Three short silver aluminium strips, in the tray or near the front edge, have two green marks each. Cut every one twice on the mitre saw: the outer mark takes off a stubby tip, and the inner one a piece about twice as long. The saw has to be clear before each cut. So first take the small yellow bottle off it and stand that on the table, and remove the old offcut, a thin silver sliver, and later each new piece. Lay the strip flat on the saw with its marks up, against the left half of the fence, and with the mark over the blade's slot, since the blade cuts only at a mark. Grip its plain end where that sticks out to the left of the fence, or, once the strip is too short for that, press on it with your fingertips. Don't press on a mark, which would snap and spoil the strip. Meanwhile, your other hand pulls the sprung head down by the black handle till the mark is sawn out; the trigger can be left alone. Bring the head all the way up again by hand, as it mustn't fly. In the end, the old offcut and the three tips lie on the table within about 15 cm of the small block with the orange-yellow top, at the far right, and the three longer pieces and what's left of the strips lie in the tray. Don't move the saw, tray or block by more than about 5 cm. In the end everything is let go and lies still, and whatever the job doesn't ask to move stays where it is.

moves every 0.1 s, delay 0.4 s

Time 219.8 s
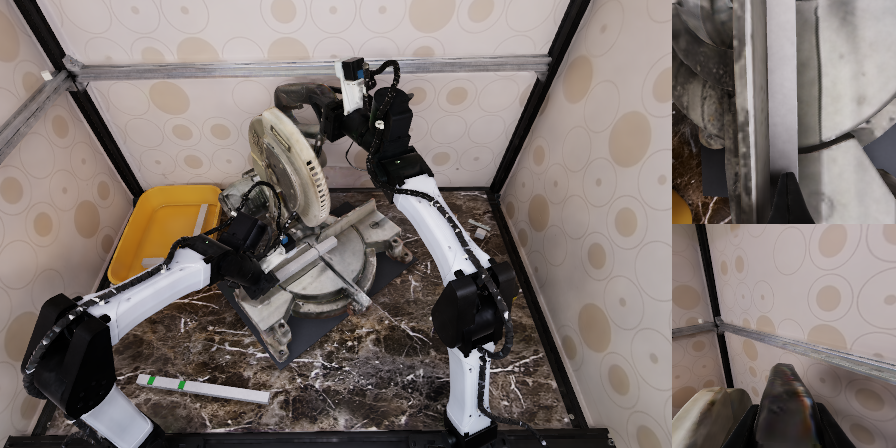C550 R490604412435490575575505566037 L462692359525591534564511424000

R499499501502501499521 L492524494494499507500
R499499501502501499521 L492525494493499507500
R499500501502500499513 L492525494493499507500
R499498499 L492525494493498507500
R499497498 L492525494493498507500
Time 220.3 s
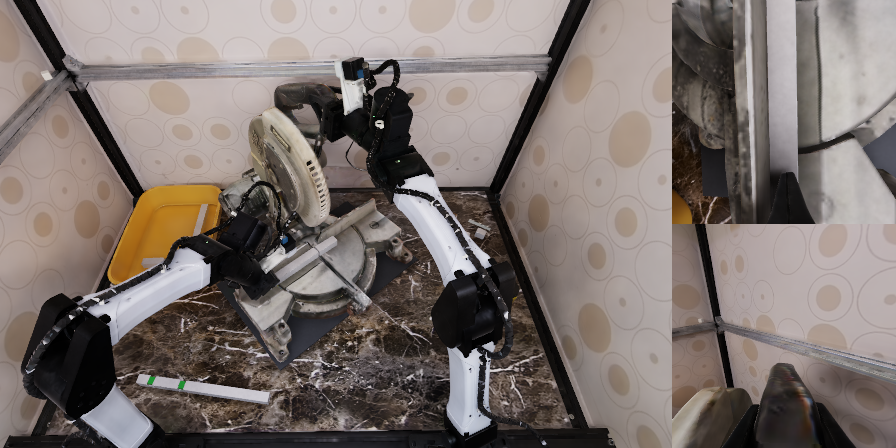C550 R490604412435490576576504565041 L462692359525591534564511424000

R500497498 L492525494493499507500
R509501487 L492525494493499507500
R519506476 L492525494493499507500
R528510466 L492525494493499507500
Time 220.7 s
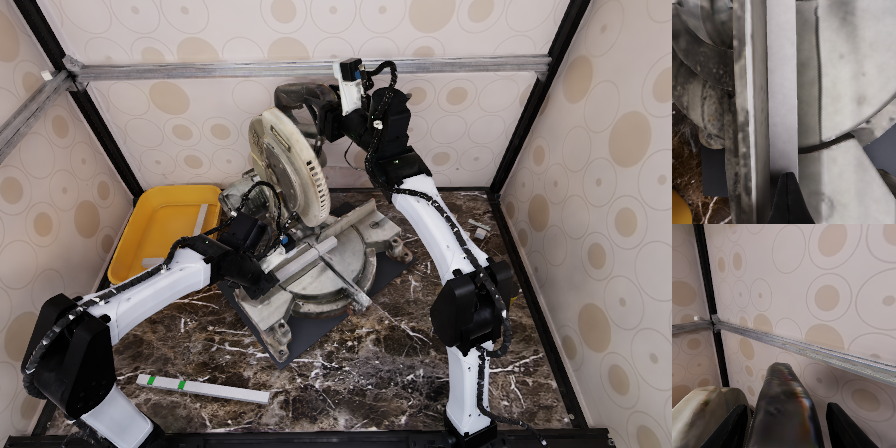C550 R490604413436490576576502564057 L462692359525591534564511424000

R524494469 L492525494493499507500
R528486468505500503500 L492525494493499507500
R528493467506500503500 L492524494493499507500
R529512464502499502500 L492525494493499507500
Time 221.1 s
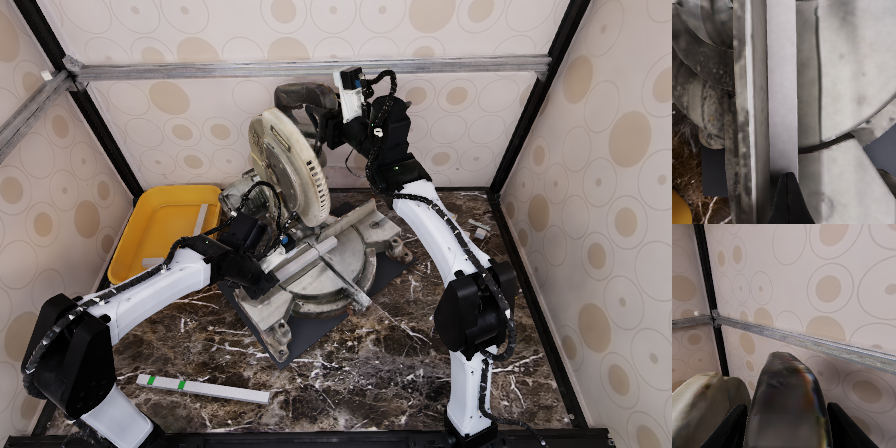C550 R491610411436493576576503565057 L462692359525591534564511424000

R526521469501499501500 L492525494493499507500
R523523473501499500500 L492525494493499507500
R519526475500499500500 L492525494493499507500
R515530479499499498500 L492525494493499507500
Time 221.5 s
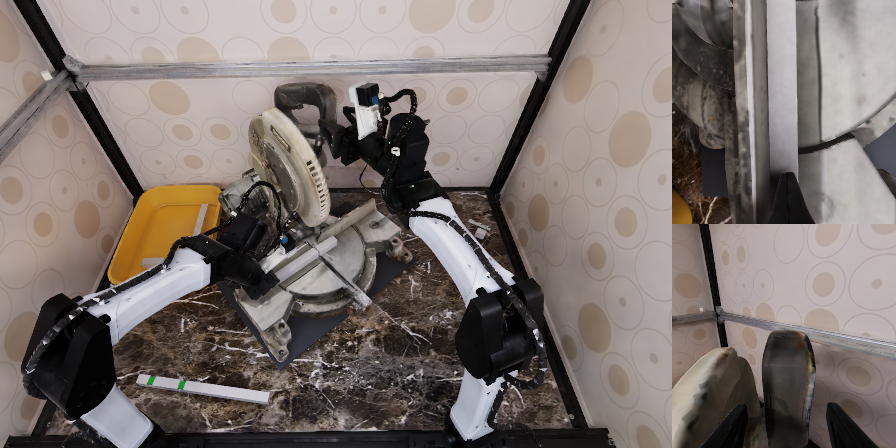C550 R498612402436492576576503564057 L462692359525591534564511424000

R512532482498499497500 L492525494493499507500
R510533485498499496500 L492525494493499507500
R508521488499499497500 L492525494493499507500
R508523488498499497500 L493517495495499506500
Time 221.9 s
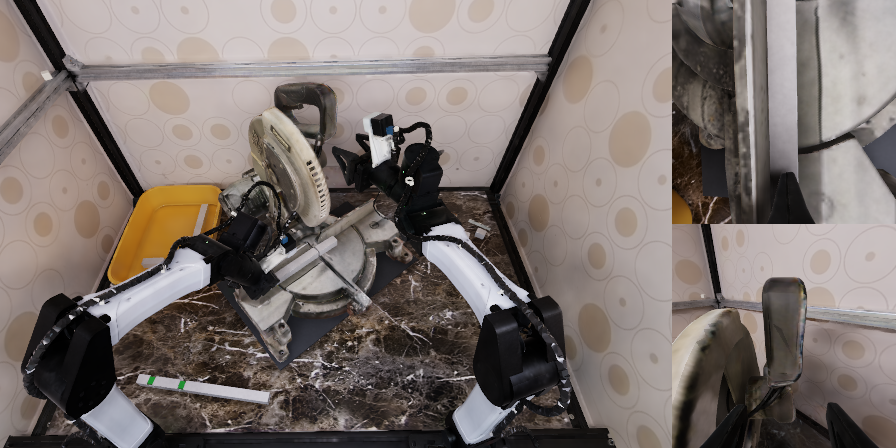C550 R504624396436495577577504564057 L462692359525591534564511424000

R509525488498499497500 L495510496496499505500
R510536487496500495500 L496503498498499504500
R508526489497500496500 L496503498498499504500
R508526489497500496494 L497495499499499503500
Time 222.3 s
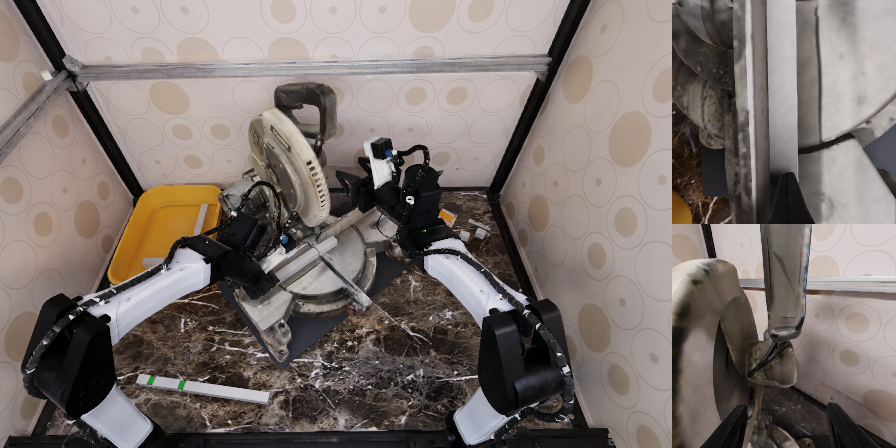C550 R505636394435502576576504565057 L462692359525591534564511424000

R509528489498500496494 L498487500500499501500
R509539488496500495488 L500480501502499500500
R509529490496500497488 L502480503503499499500
R508528491497500497488 L494473498504499498500
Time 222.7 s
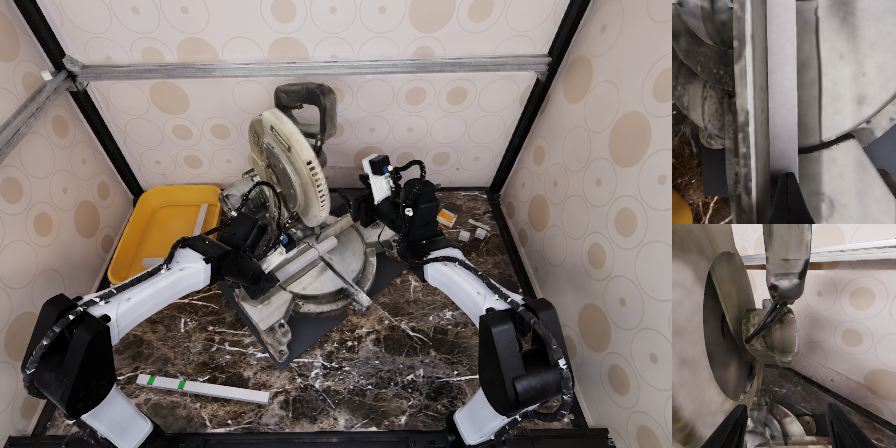C550 R506646392435508576576504565056 L462692359524591534564511424000

R508531492497500496488 L486468491504499498500
R509544491494500495488 L479461485505499498500
R508537493494500496488 L483467488505500498500
R508540494494500496488 L477479483500500499500
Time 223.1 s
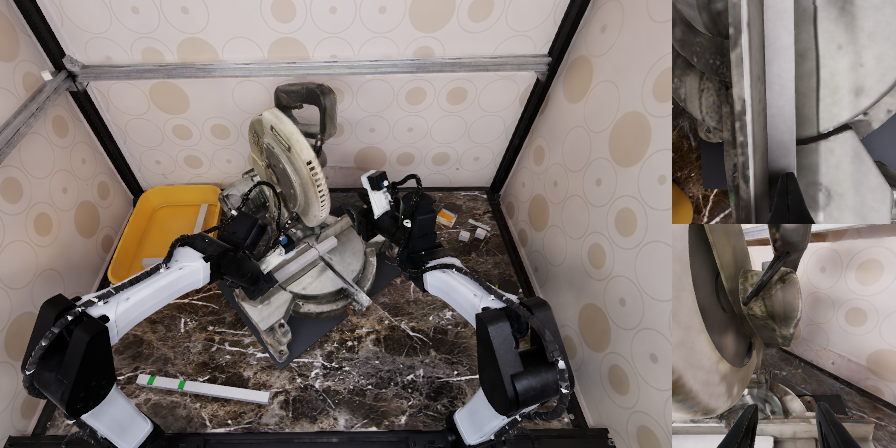C550 R507657390436514575576503564040 L461692358523592531564510424000

R508543493494500495488 L472491478495500500500
R508549492493500495489 L467495473492500500500
R508542493493500496492 L475492477494501499500
R508536494494500496494 L481489480496502499540
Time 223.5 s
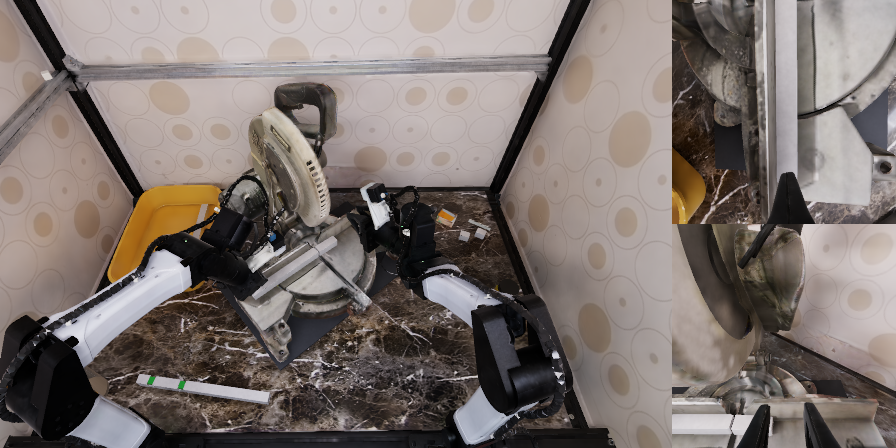C550 R508665388436519575576502564022 L456683354524591535565512425000

R507528494496500497495 L485491482496503499540
R507527494496500497500 L485493482496502499529
R507528493496500498500 L486493484496502498505
R507526493496501498500 L489493486497502498500
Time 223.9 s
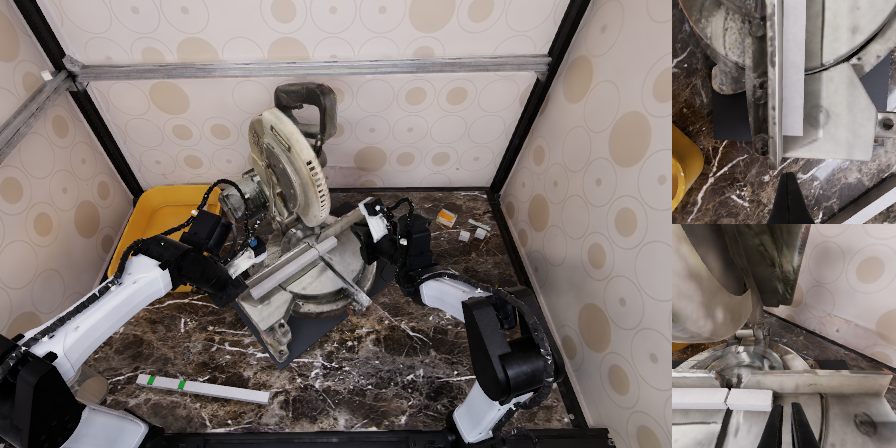C550 R508677387437527573576502565004 L447683348522593529566507425008

R507522493496501498500 L491493489498502498500
R507519494496501498504 L493493490499502498500
R507518495497501498500 L494493490499502498500
R507520494496501498500 L494492491
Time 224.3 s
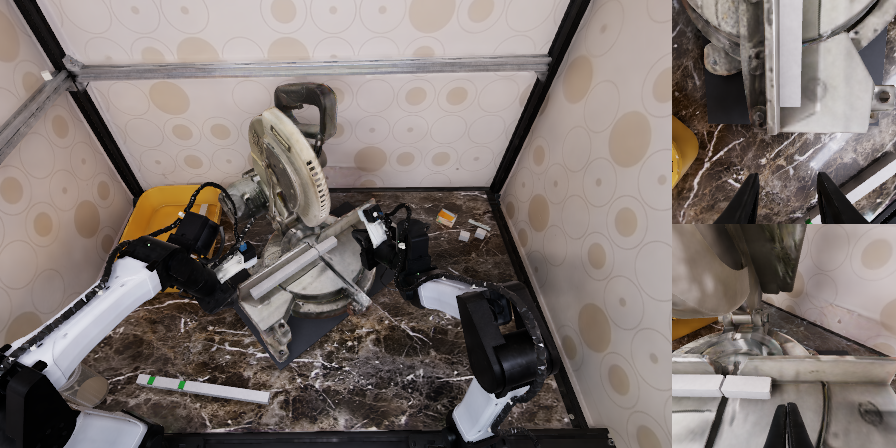C550 R509683386438530572576502565000 L442683344522595523566503425044

R507522494496501498500 L494492491499501498500
R507518494496501499500 L496492493
R507514495497501499500 L498492495
R507512495497501499500 L500492497
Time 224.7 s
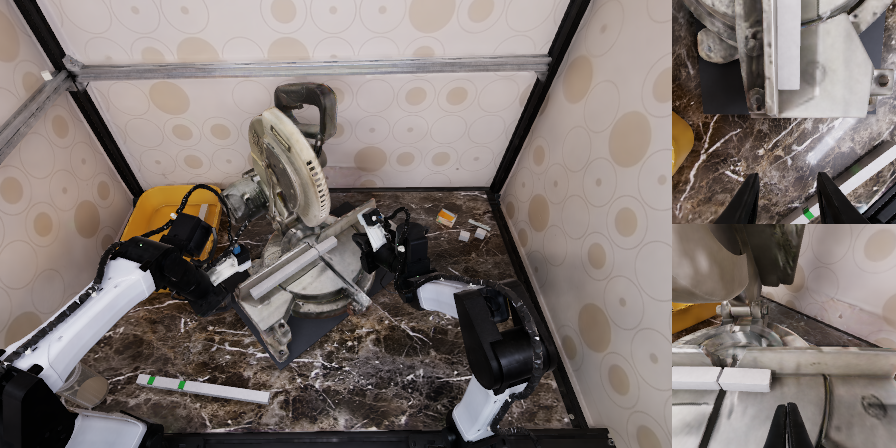C550 R509686386438531572576501565000 L439683342522595520566501424044

R507511495497501499500 L501492498502501498500
R507511495497501500500 L501492499502501498500
R507511495497501500500 L501491499502501498500
R506509495497501500500 L501492499502501498500
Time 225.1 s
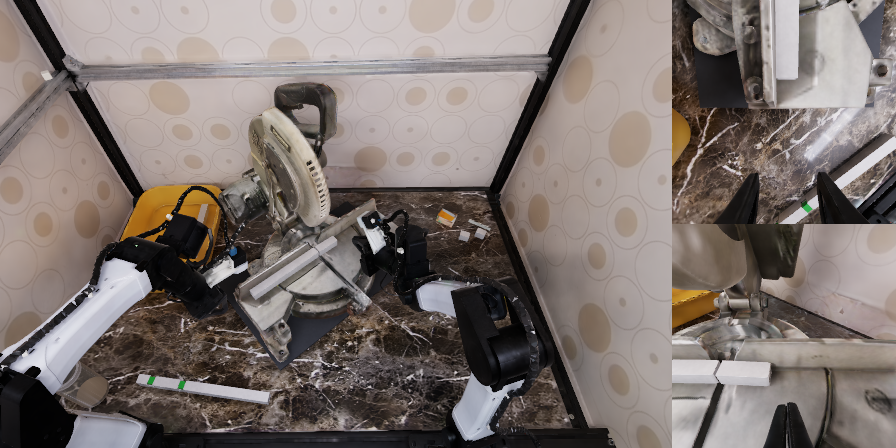C550 R509688386438532572576501565000 L438683341522596518566499424044

R503505497 L500494500
R500502498 L501495501
L501497501
L501498502
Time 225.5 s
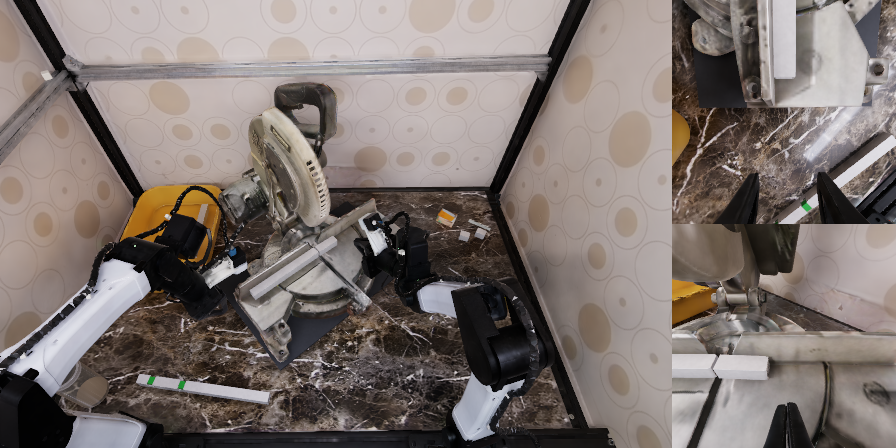C550 R510690385439534572577501564000 L438682340522596518565499424044

L501498502
L501498502
L501498502
hold
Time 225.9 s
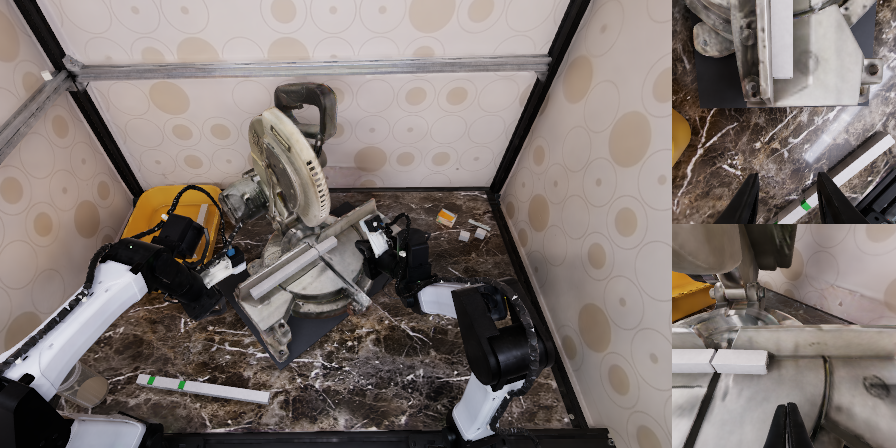C550 R511691384439534572577502564000 L438681340524595519565499424044

hold
hold
hold
R490504510
R481508521
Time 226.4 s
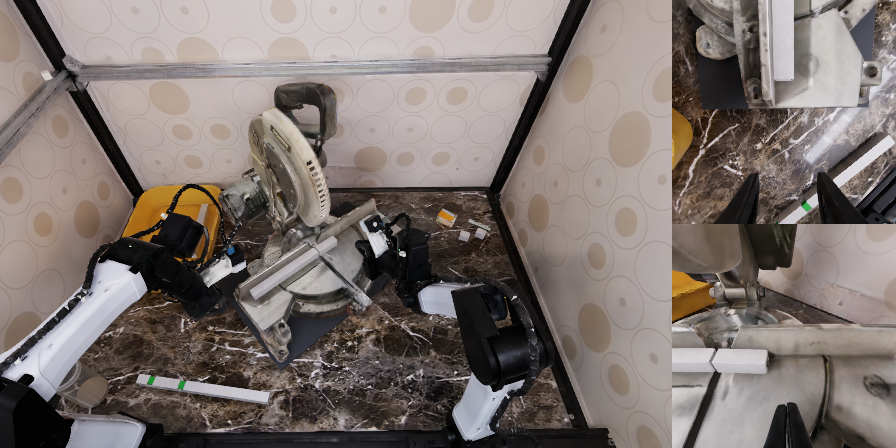C550 R511691384439535572577502564000 L438680340524595520565499424044

R483507522
R478503528
R475498531504501501500
R479495528504501501500
R480496516504501500500
R481496505503501500500
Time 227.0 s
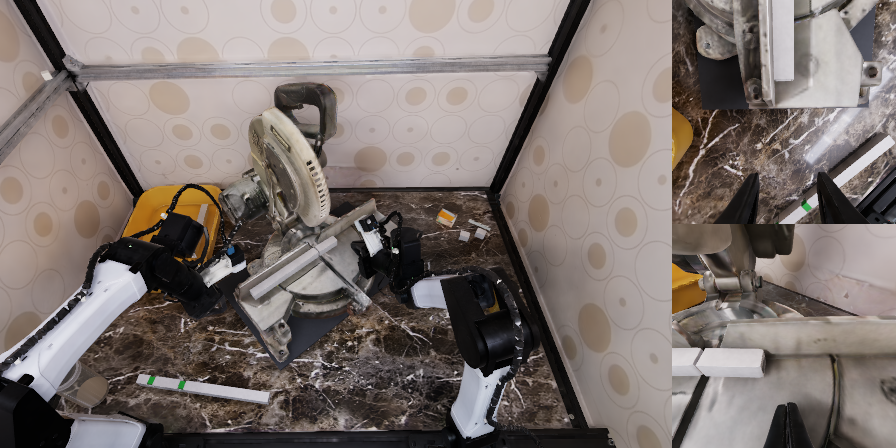C550 R508696388439538570576504564000 L438680340524595520565499424044

R479494500503501500500
R478494497503501501500
R478495493503502501500
R478495490502502501500
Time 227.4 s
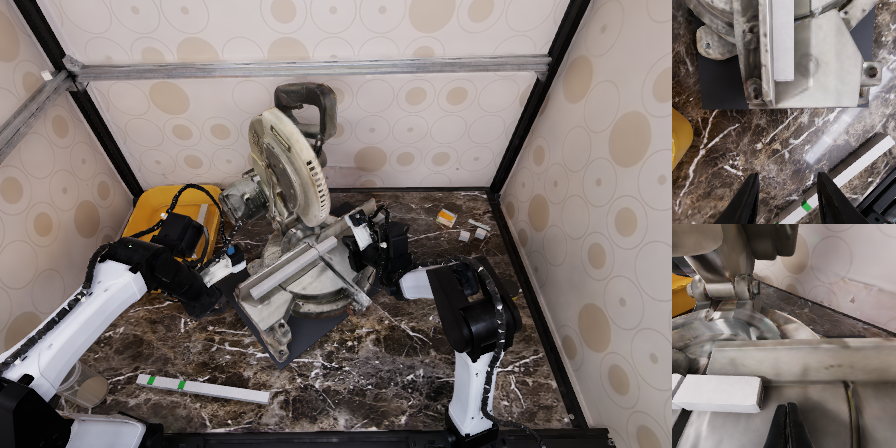C550 R502697393439537570576504565000 L438680340524595520565500424044

R474497484
R474496482
R481493487502502500500
R485494488
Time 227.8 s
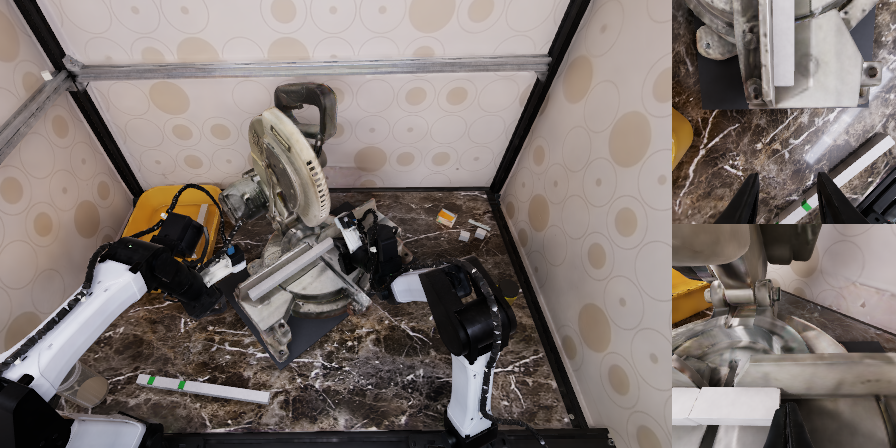C550 R496697391438536570576503565000 L438680340524595520565500424044

R488494489
R488494488
R488494489
R490494491
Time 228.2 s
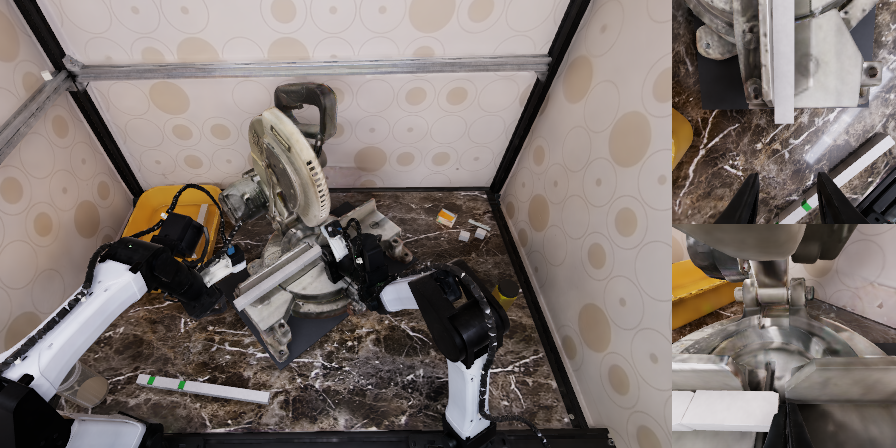C550 R488698386438536570576503565000 L438680340524595520565499424044

R491494492
R491493492
R490494491
R490494490
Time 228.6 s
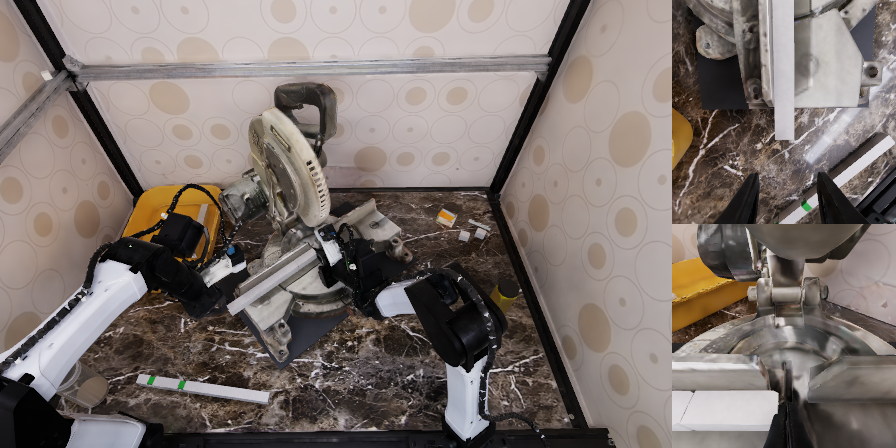C550 R485698383439536571576502565000 L438680340524595519565499424044

R493494492
R495494495
R497493496
R497493497
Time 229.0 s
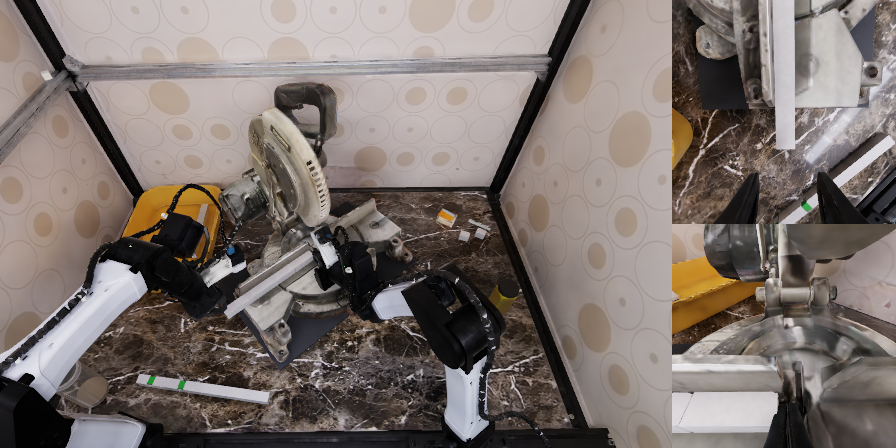C550 R483698381439536571577502564000 L438680340524595519565499424044

R497494497
R497494497
R497494497
R498494498
R500495500
R500498501
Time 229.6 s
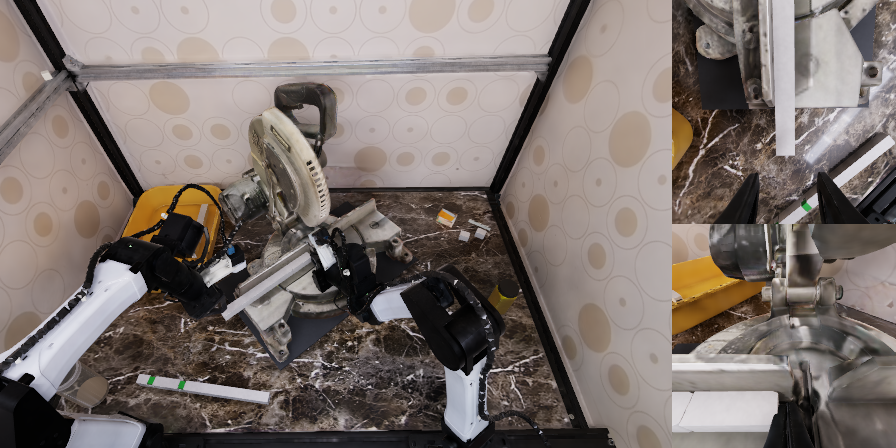C550 R482698380440536571577502564000 L438680340524595519565499424044

R501500501
hold
hold
L502513503
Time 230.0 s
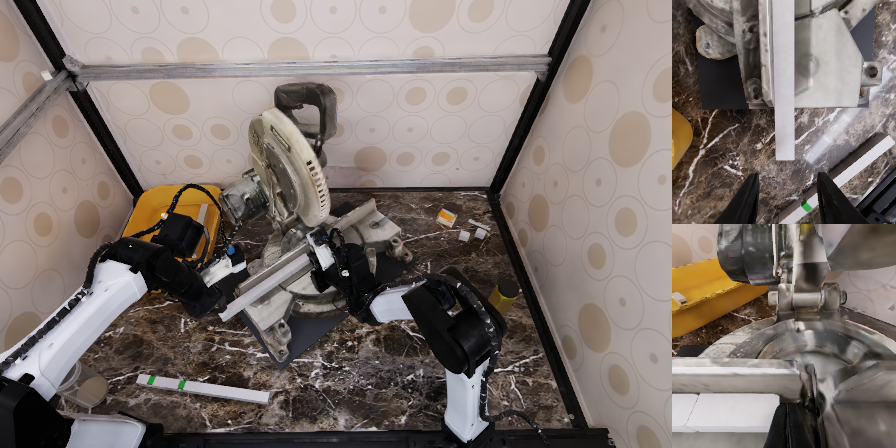C550 R481696379439535571576502565000 L438680340524595519565499424044

L504524505
L504531505
L503532503
L504526503
L503521503
L503519502
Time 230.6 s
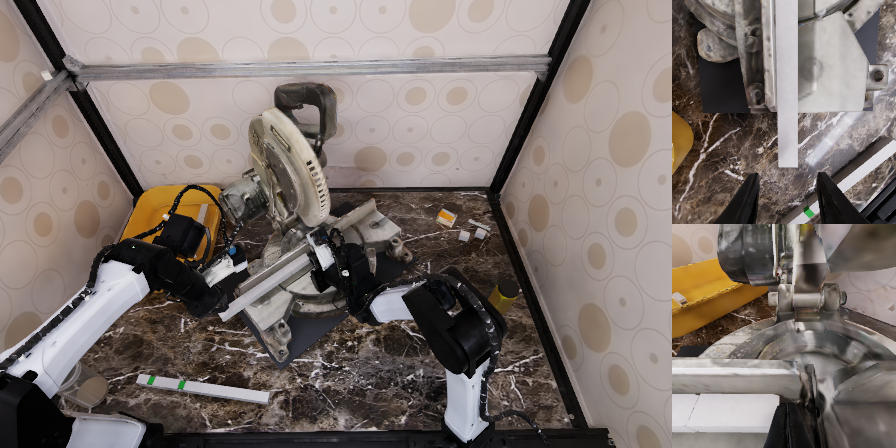C550 R481696379439535571576502565000 L438683341524595520565500424044

L501517500
L501516499
L500516498
L500516497
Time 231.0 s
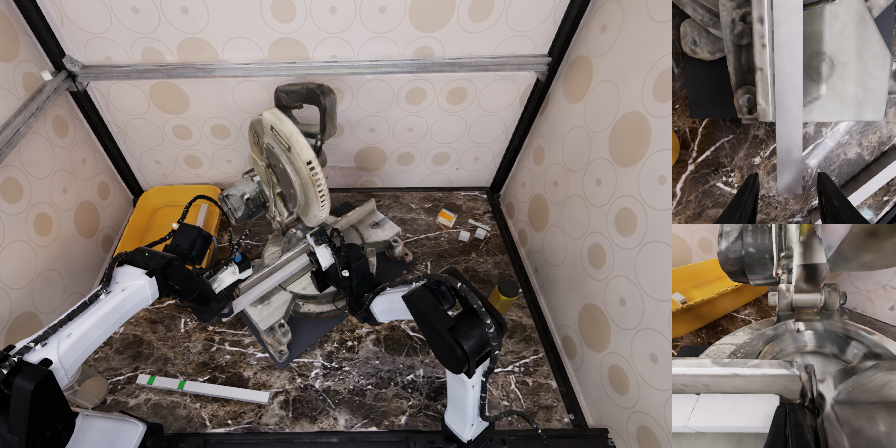C550 R481696379439535571576502565000 L439690342524595520565499424044

L500515497
L500511496
L499509496
L499508495
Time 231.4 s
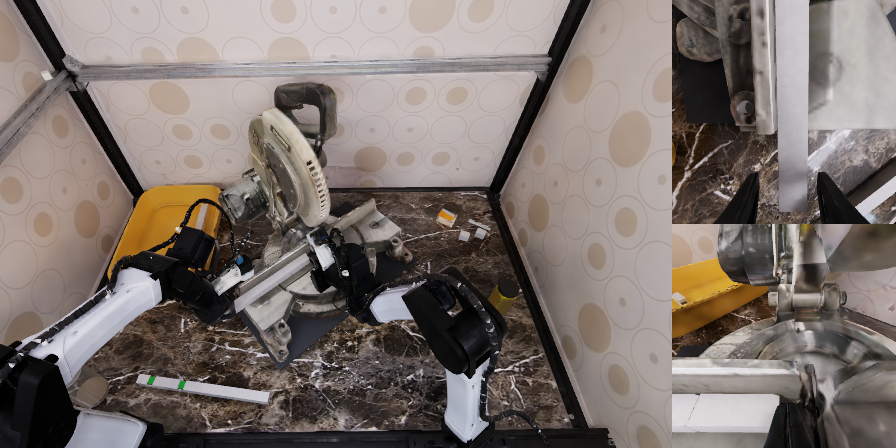C550 R481696379439535571576502565000 L440693343524595521565500424044

L499508495
L499508495
L499506495
L499503497
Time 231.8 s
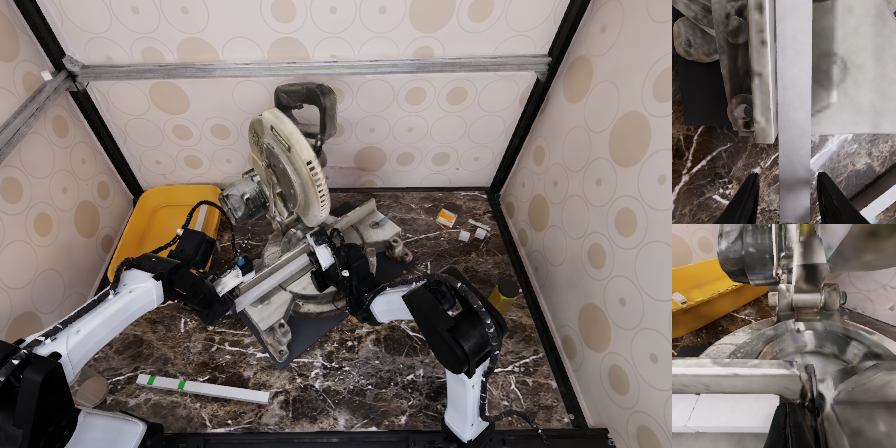C550 R481696379439535571576502565000 L440695344524595521565500424044

L499500499
L499499500500500500460
L499498500500500500460
L500498500500500500478
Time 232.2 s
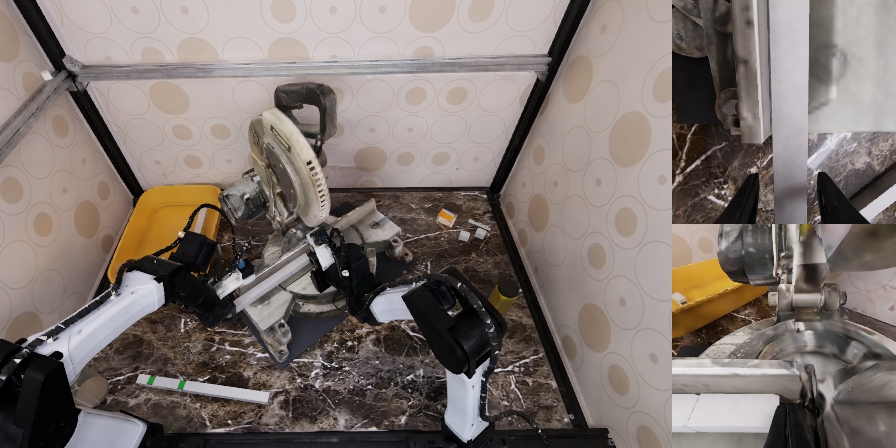C550 R481696379439535571576502565000 L440696342524595520565499424044

L499498500500500500481
L499498500500500500481
L499498500500500500481
hold
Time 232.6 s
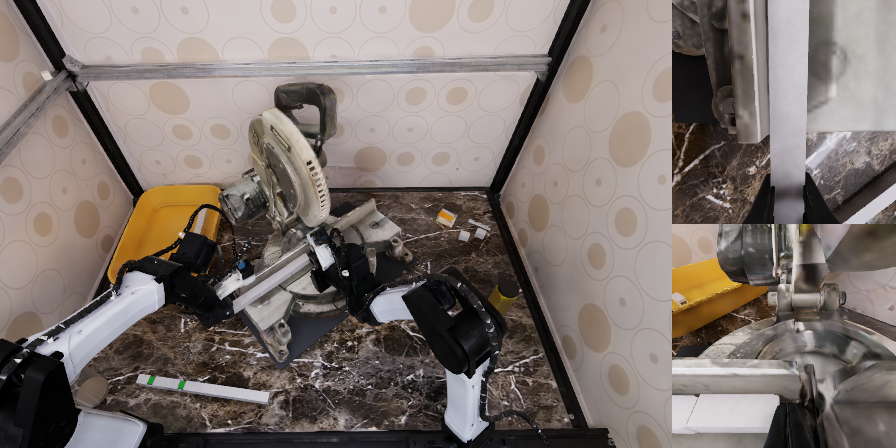C550 R481696379439535571576502564000 L440696342524595519565499424020

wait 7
L497485494
L494472488501500499490
L495473489
L493466489504500498490
L491464488504500497490
L490466488503501497490
L487465486504500496490
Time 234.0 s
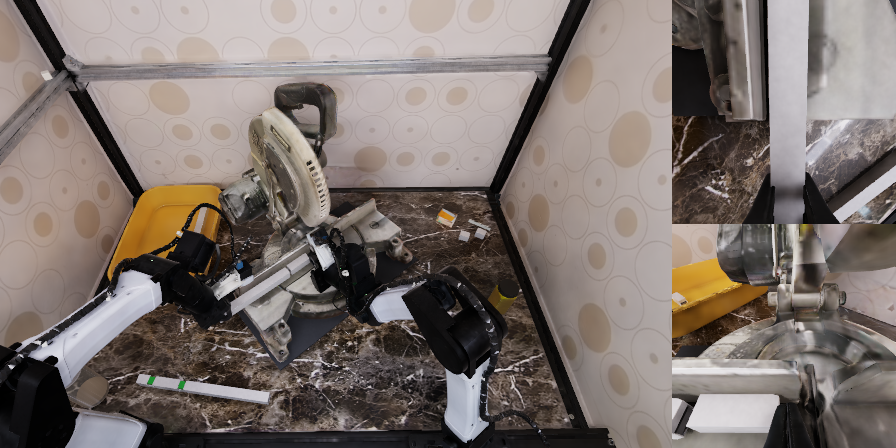C550 R481696379439535571576502564000 L439693340523596518565498424020

L485466483503499495490
L481475487502492495490
L480482493501486496490
R491500492 L483492501500482497490
